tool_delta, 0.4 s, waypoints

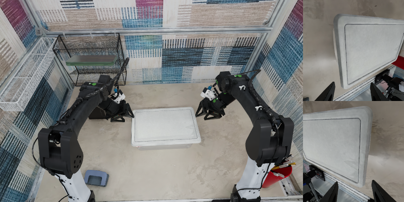R 217 697 474, -51 86 -2, 86 51 4, 52. L -126 689 463, 53 85 5, 85 -53 2, 53. Camera 872, -2 77 63, 100 2 0

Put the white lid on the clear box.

done
